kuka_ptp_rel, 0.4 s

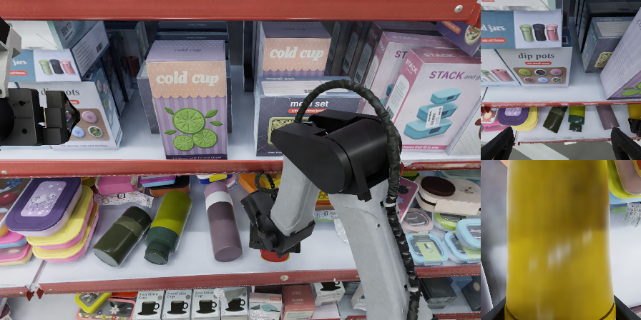R joints 30 130 42 23 23 33, 342 -111 84, 54 -15 -83, -16 -98 7, 80. L joints 18 51 64 -49 16 11, 269 271 514, 83 -1 -55, -2 -100 0, 93. Camera -86 3 757, 73 -3 -68, -3 -100 1

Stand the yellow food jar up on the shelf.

R: PTP_REL {A1 1.43, A2 -1.94, A3 2.32, A4 -10.82, A5 3.57, A6 -11.47}
R: GRIP(60.0)
